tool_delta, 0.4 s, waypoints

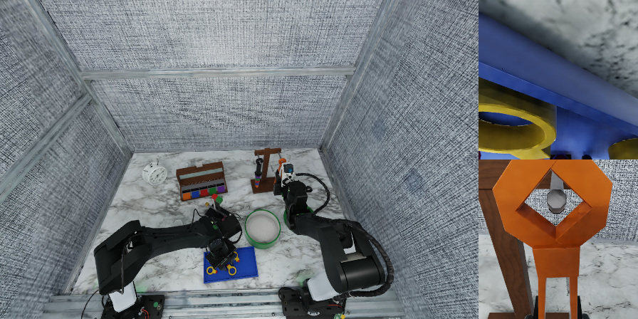R 171 681 504, -13 19 97, 99 -1 13, 29. L -54 827 181, 25 93 -27, 74 0 67, 27. Camera 846, -1 76 66, 100 1 0

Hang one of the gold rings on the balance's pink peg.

R500500505500500500498 L500500500500500500473
